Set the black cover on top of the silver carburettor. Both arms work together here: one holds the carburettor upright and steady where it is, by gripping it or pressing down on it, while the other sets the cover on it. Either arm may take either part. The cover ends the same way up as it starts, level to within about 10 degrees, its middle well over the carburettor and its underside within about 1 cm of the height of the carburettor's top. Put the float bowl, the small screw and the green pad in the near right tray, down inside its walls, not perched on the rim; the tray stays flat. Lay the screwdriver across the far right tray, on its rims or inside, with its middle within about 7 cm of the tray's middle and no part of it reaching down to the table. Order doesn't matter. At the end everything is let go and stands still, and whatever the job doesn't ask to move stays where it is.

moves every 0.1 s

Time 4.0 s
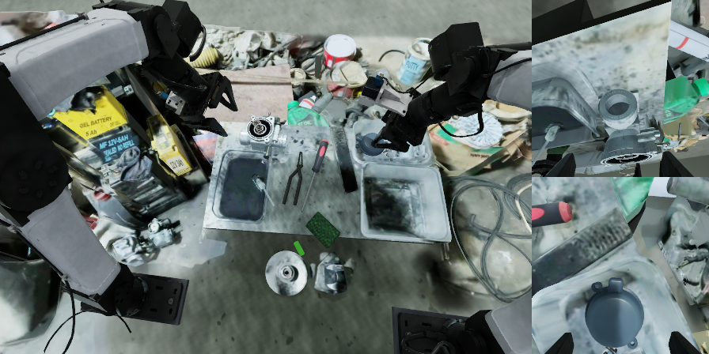C566 R554628330463591519548501588070 L471618334546588493531492595063

R493504498499498503500 L498511496487489495500
R493504497499498503500 L499508495489493496500
R493504497498498502500 L500506493491495497500
R493504497498498503500 L499505492492497498500
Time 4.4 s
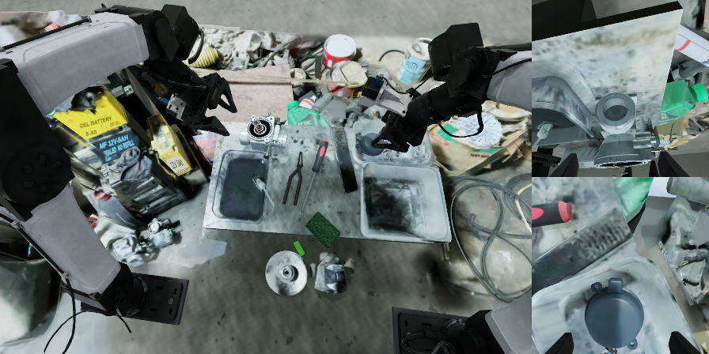C566 R554628330463591519548501588070 L471620335549587492525495597060

R493503498499498503500 L498504492493497499500
R493503498499498502500 L498504492493497499500
R493503497499498502500 L498504492493497499500
R493503498499498503500 L498504492493498499500
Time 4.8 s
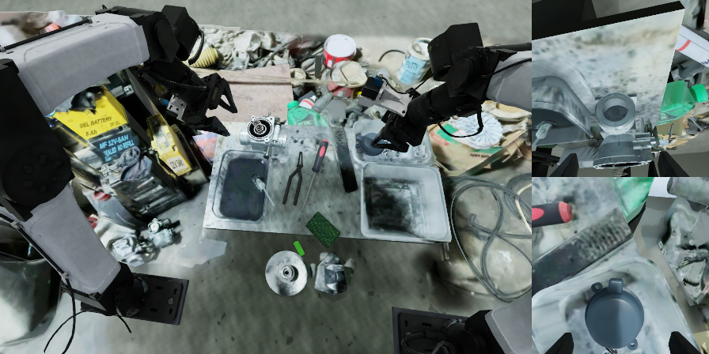C566 R554628329463591519548501588070 L472620335550586492525495597060

R493503498498498503500 L498503492493498499500
R493503498498498502500 L497503492493498499500
R493503498499498503500 L497503492493498499500
R493503498499498503500 L497503492493498499500
R494503498499498502500 L497503492493498499500
R493503498498498502500 L497503492493498500500
R493503498498498503500 L497503492494498500500
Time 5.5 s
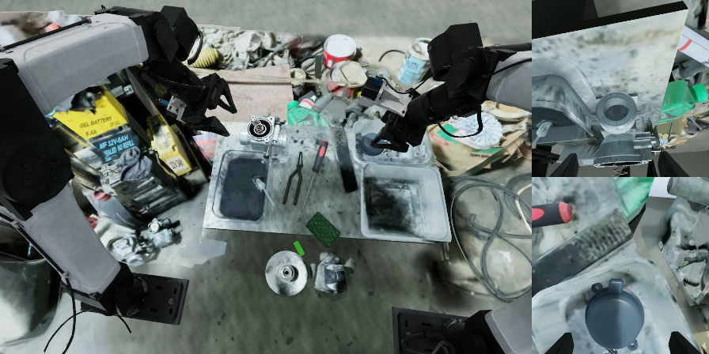C566 R554628330463591519548501588070 L471620334550586491524496597060

R494503498499498503500 L498503493495499500500
R494503498499498502500 L499502494496499500500
R494503498498498502500 L499502494496499500500
R494503497498498503500 L499502494496499500500
R494503498499498503500 L498502494496499500500
R494503498499498502500 L498502494496499500500
R494503498499498502500 L498503494496499501500
R494503497498498502500 L498502495496499501500
R494503498499498502500 L498502495496499501500
R494503498498498503500 L499502495496500501500
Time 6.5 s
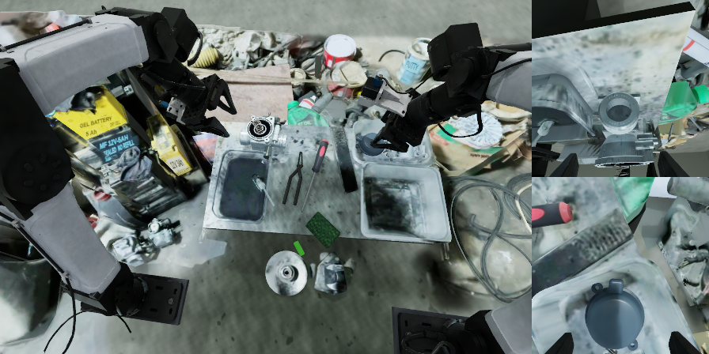C566 R554628329463591519548501588070 L471620334551586490523497597060

R494503498498498502500 L499502495496500501500
R494503498499498502500 L499502495497500500500
R494503498499498502500 L499501496
R494503498499498502500 L499500497
R494503498498498502500 L499500497
R493512497498498502500 L503506497
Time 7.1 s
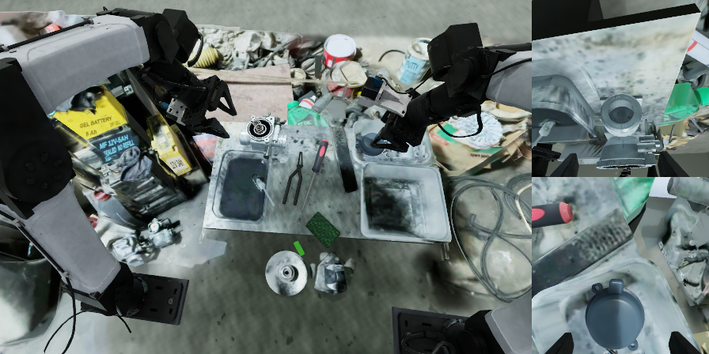C566 R554628329463591519548501588070 L471621334550586489523499597060

R492520496499498502500 L507512497498499500500
R493527496499498502500 L512518498
R494530497499498502500 L516522498498498500500
R495527502 L518522499
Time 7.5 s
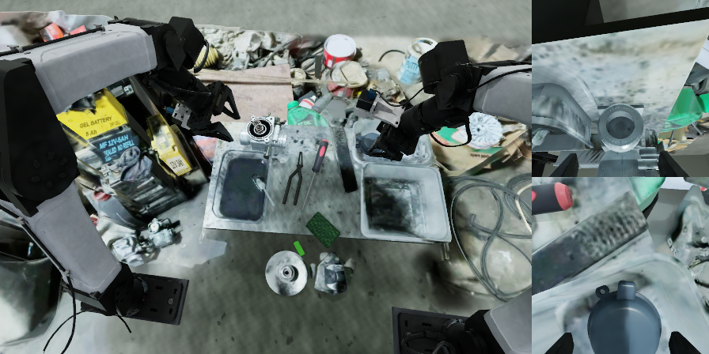C566 R553636327463592517547503588070 L473625333550586489522500598060

R495524503501499503500 L517521499
R495515503501499503500 L514517501
R495509502501499502500 L511515500
R495509502501499502460 L510513499
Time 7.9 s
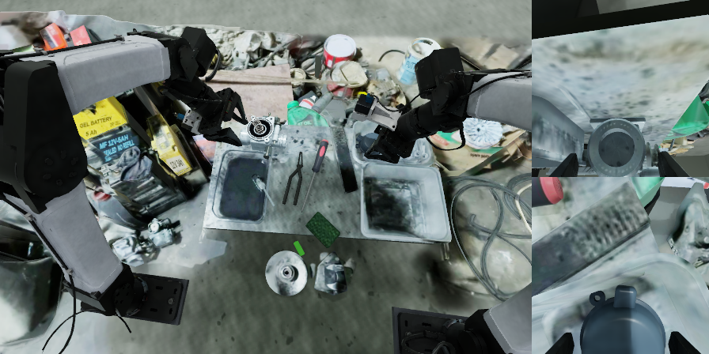C566 R553639328463591518547502588064 L477630333551585490521499598060

R495509501500499502460 L509513498
R496504499499499502460 L507510498
R496498499499499502460 L505507498
R496489499499499502460 L503504498
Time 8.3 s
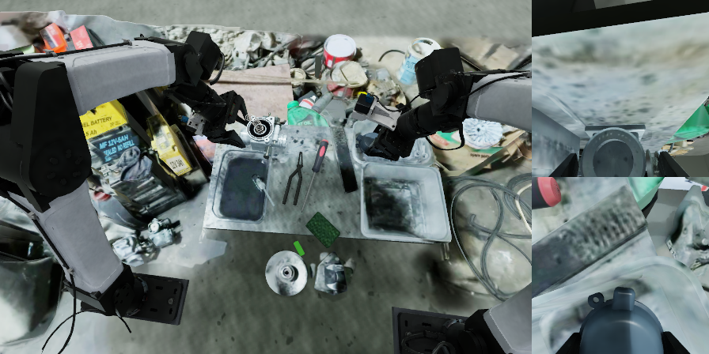C566 R553639329462591518547502588058 L478632334551585490521499598060

R496479499 L503503497
R494465499 L502504496
R491452501 L502503496
R490448501 L502503496
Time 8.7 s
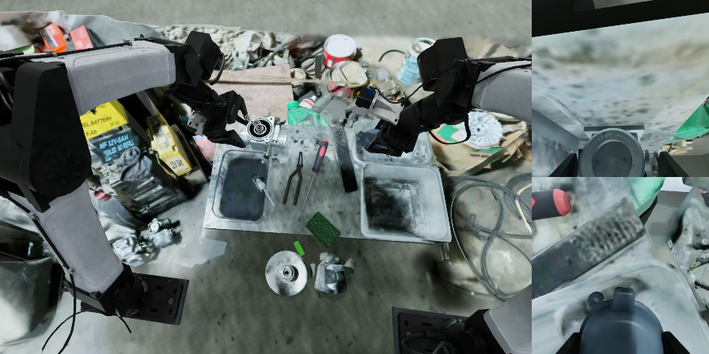C566 R552633329462591516546503588058 L478632334551585490520499598060

R480448499502501502490 L502503496
R472452496501503502490 L502503496
R467457494499504501490 L502503496
R464462496499506501490 L502503496
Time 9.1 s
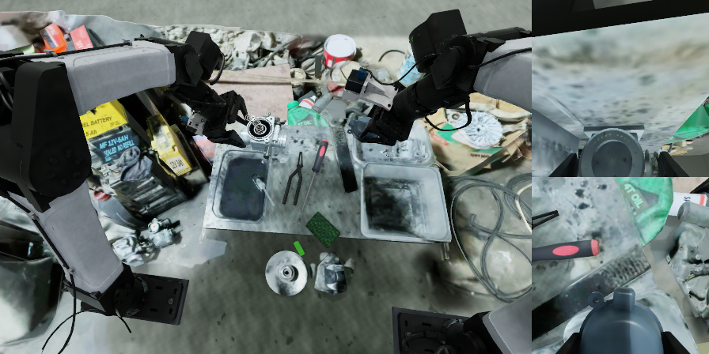C566 R543622329461591517546503589058 L479632334551585490520499598060

R464465498500508500490 L502503496
R464468499501509500490 L502503497
R463467500501509500490 L501503498
R463465502502510501490 L500502499
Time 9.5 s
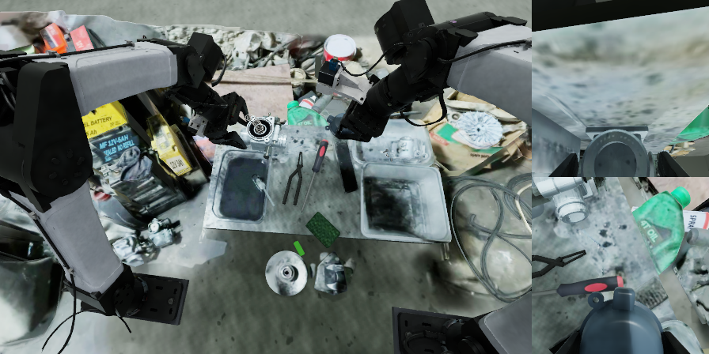C566 R530615328463591518549503587058 L479633333551585489521500598060

R464466503502510501490
R464471502501510500490
R463475501500510500490
R464480501499510499490
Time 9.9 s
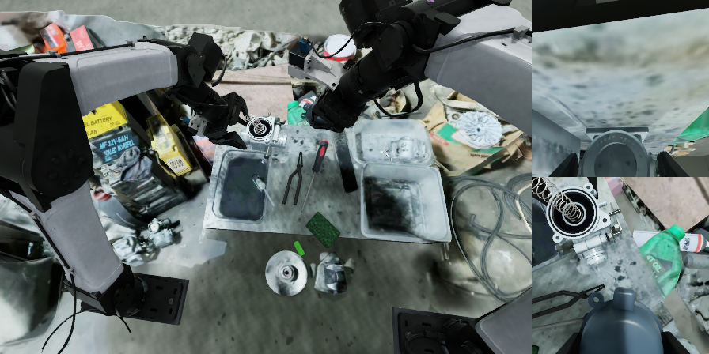C566 R517605328463590523554501584058 L479633333551585489521500598060

R463487501498510499490 L500500499499499501483
R463491501497510499490 L500500500499499501483
R464492502498509499490 L500500500500499500490
R476495502498508499490
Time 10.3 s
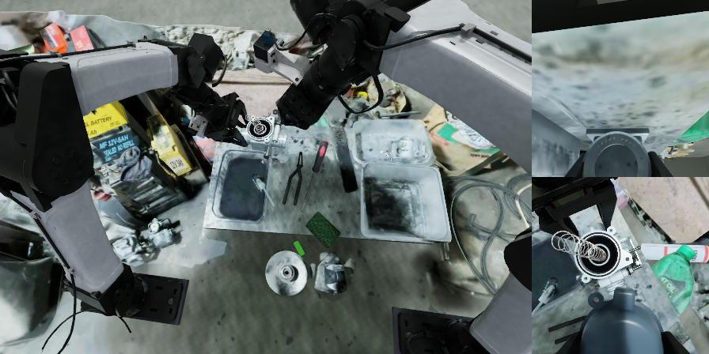C566 R503602328464590523558502582058 L479633333551585489520501598043

R480496502499507499490 L500499500500500500486
R483498502499507499490 L500499500500500500486
R482497504500506499490 L500499501501500500492
R481498502500504499490 L500499501501500500495
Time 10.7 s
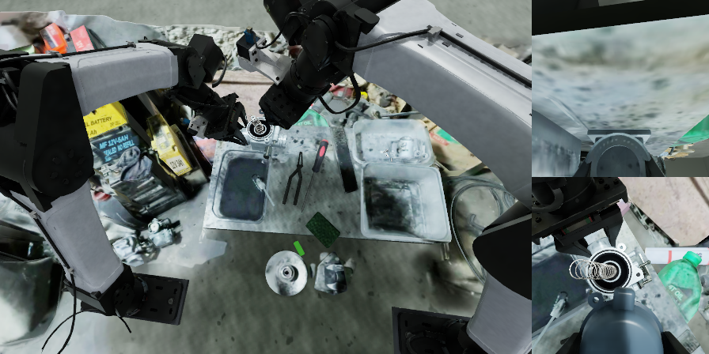C566 R497602327466591524561502579058 L479633333551585489520501598034

R484498502500504499490 L500499501501500500495
R489498502500504499490 L500499501501500500495
R492498503501504500490 L500499501501500500505
R492499503501503500490
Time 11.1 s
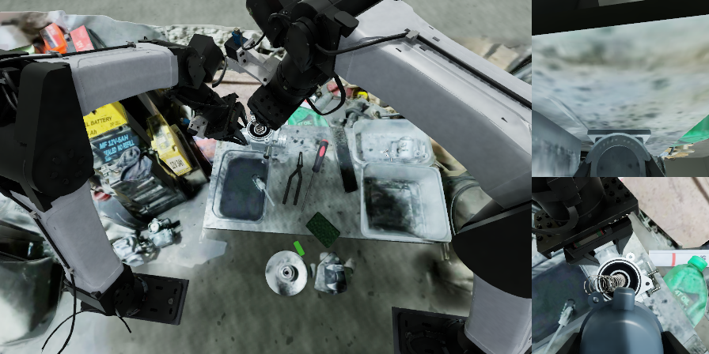C566 R494602327467591524562502578058 L479633333551585489520501598034

R491499503
R489498504
R490498504
R493498503
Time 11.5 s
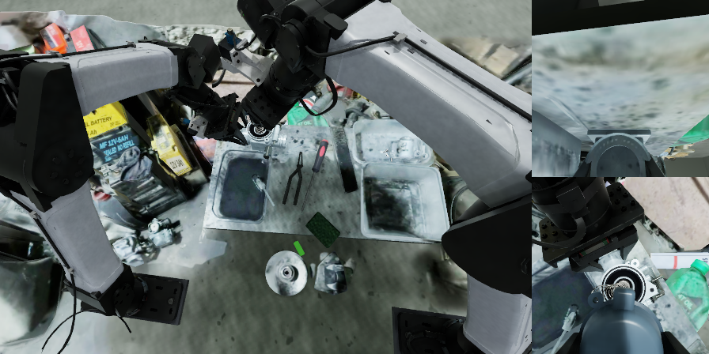C566 R491602327467591524562502578058 L479633333551585489520501598034

R496498503
R498498503
R498498503
R498498504
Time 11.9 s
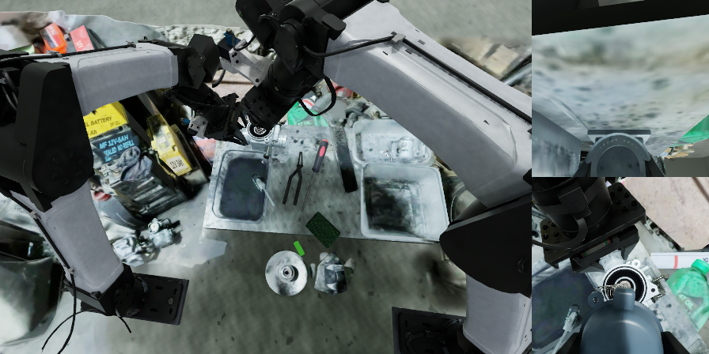C566 R491602327467591524562502578058 L479633333551585489520501598034

R497498504
R497498504
R497498504
R498499503
R498499503
R498499503
R498499503
R498499503
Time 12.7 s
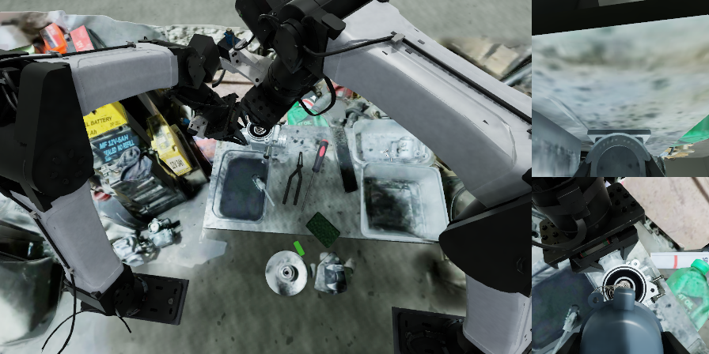C566 R491602327467591524563502578058 L479633333551585489520501598034

R498499503
R497499503
R497498503
R498498503
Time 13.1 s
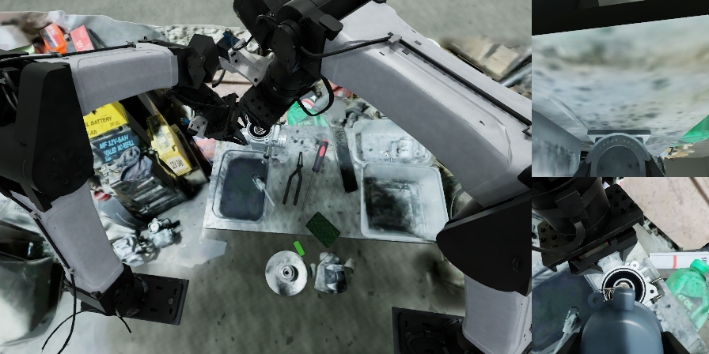C566 R490602327468591525563501577058 L479633333551585489520501598034

R499498502
hold
hold
hold
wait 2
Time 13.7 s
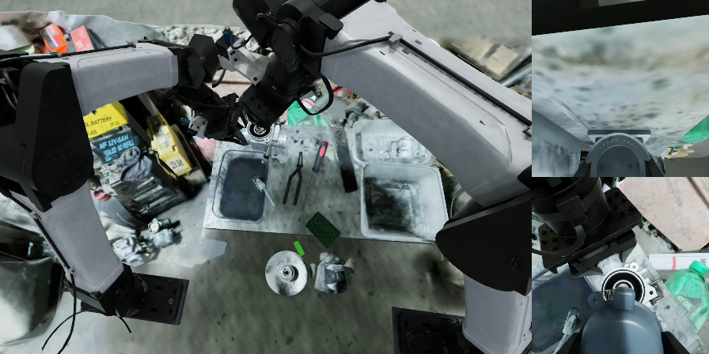C566 R490601328467591525563501577058 L479633333551585489520501598034

hold
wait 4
R497504506
R493509511
R494523510
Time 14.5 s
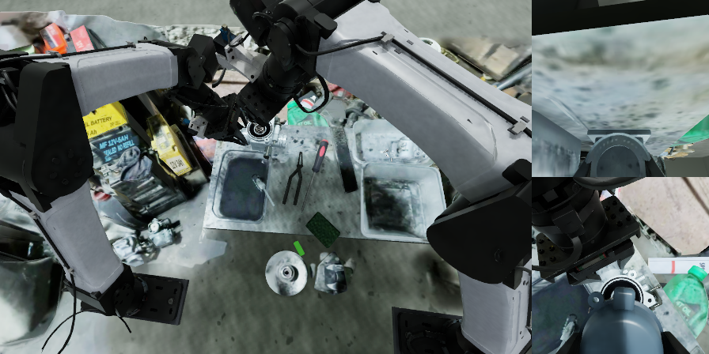C566 R488603330467591526563501577058 L479633333551585489520501598034

R497535505
R501541501
R500538502
R498522504503500502490
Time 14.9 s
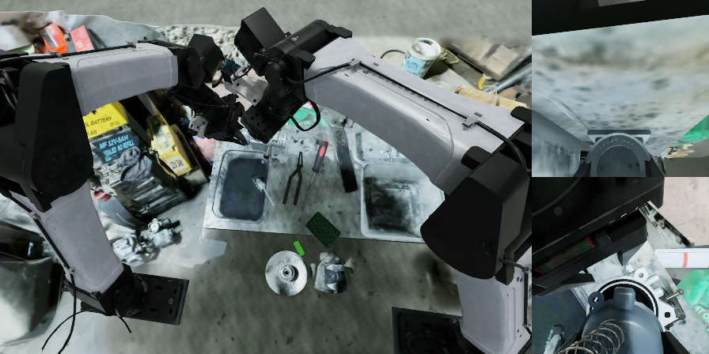C566 R489618329470593522564502577058 L479633333551585489520501598034

R497510506505500503490
R497504506505500504490
R499506504503500503490
R501510501
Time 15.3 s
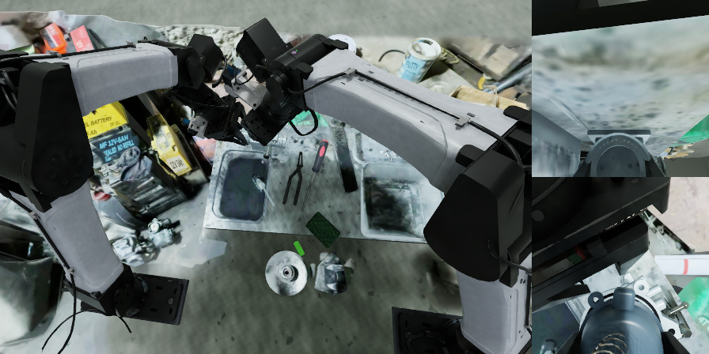C566 R488620330468592524563502577058 L479633333551585489520501598034

R501514500
R502513500
R502513500
R502513500500500499517
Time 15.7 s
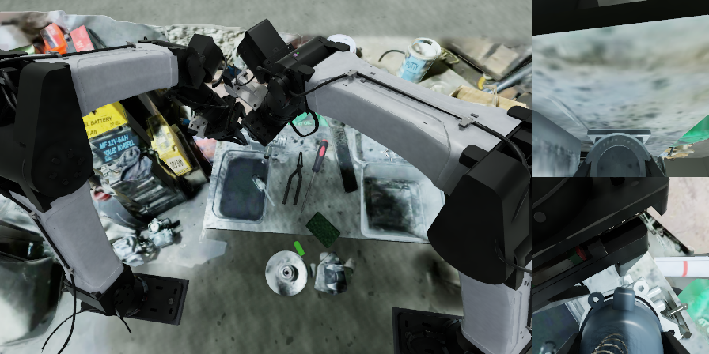C566 R488620330467591526563501577058 L479633333551586489520501598034

R501513500500500499517
R502509500500500500515
R503502499
R506492495
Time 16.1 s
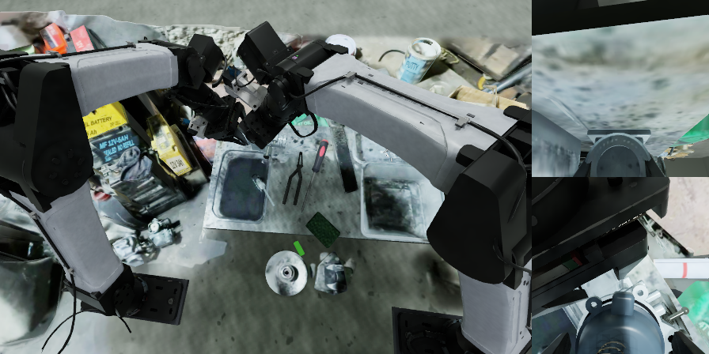C566 R488621331467591526564501577074 L479633333551586489520501598034

R510484492
R517476483498501499500 L500499500500500500531
R524466476 L500499500500500500531
R525462474499501499500 L500499499499500500520
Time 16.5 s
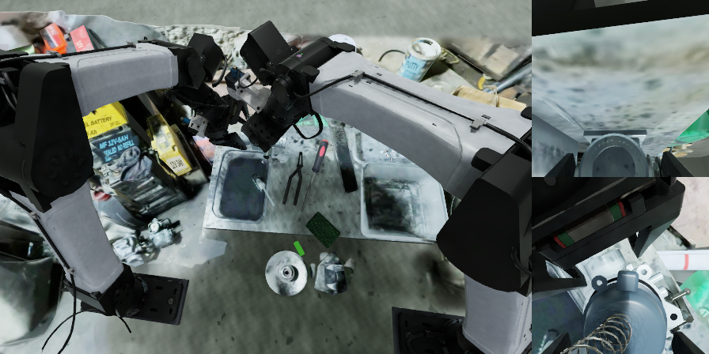C566 R491618327468592524564502577074 L479633333551586491520499598064

R528469468 L500499498
R530483464499502498500 L500499497
R534498458497503497500 L500499497
R529501460498504497500 L496492498
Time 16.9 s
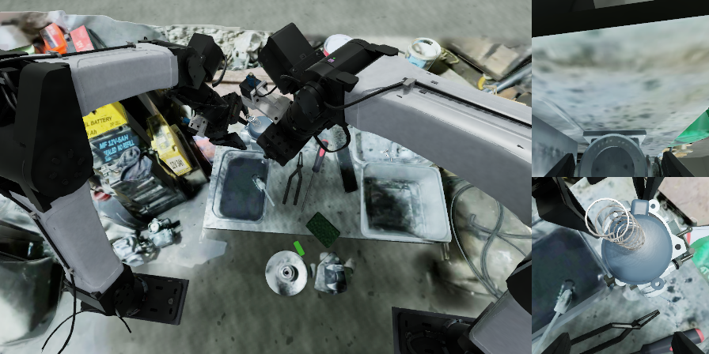C566 R500615316471593521565502576074 L479633333550586491520499598065

R526500462499505498500 L493486499
R521499463500505499500 L490480499
R518501462500505499493 L487471500500502500500
R517505461499505499493 L482465501501503501500
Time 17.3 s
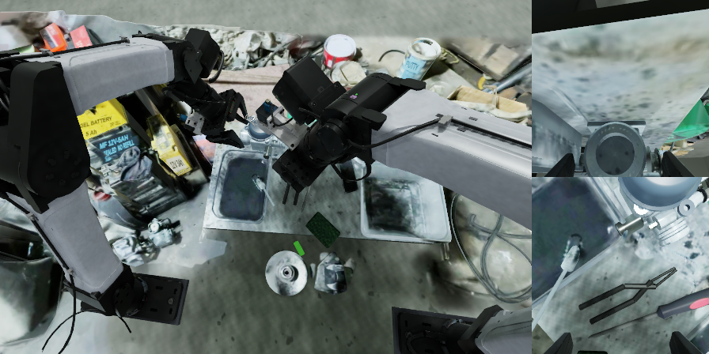C566 R507618304476595519568502574069 L477630334550586490521499598065

R517508462499505498500 L480463500501503501500
R517510461499506497495 L479465497502507503500
R517509463499506497495 L479469494503509505500
R516507466499506498500 L480473492503510506500
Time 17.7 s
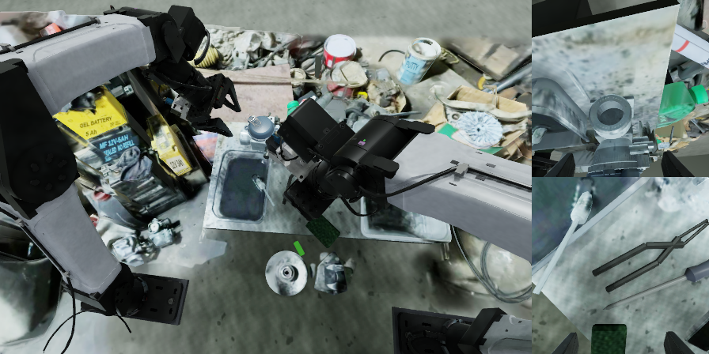C566 R511622292480597517570502571063 L473621335548587493526494596065

R514504474500505499500 L483478492502509505500
R512506481500505499500 L484480492503509505500
R509508485500504500500 L485482493503508505500
R509510487500503500500 L486483494503508504500
